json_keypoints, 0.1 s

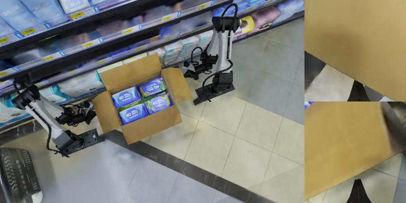R 185 -335 91, 8 78 -62, 86 -37 -35, 0. L 167 324 70, 6 -81 -59, -83 -37 42, 0. Camera -93 17 1251, 16 -6 -98, -36 -93 0
{"right": {"points": [175.6, -428.5, 165.8, 176.8, -331.4, 94.5, 194.1, -338.8, 87.6]}, "left": {"points": [160.3, 420.7, 140.7, 159.0, 320.2, 74.4, 175.5, 327.5, 65.9]}}

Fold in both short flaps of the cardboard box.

{"right": {"points": [166.6, -398.3, 162.5, 168.1, -296.9, 97.7, 184.7, -304.4, 89.4]}, "left": {"points": [160.9, 397.6, 140.4, 161.4, 295.9, 75.8, 178.0, 303.3, 67.4]}}
